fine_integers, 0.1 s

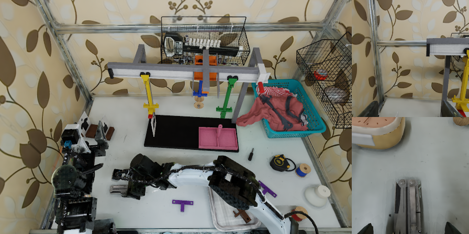R 198 273 40, 2 77 -63, 100 -1 1, 75. L 257 325 379, 98 8 20, 8 -100 -2, 68. Camera -115 49 881, 62 2 -78, 0 -100 -2
19777,27316,4048,-17017,-16968,-8185,7530,25711,32470,37892,-19408,-594,-23748,6808

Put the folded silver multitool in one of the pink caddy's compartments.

19906,28704,2883,-17319,-16666,-8310,7552,25712,32470,37887,-19435,-586,-23736,6784
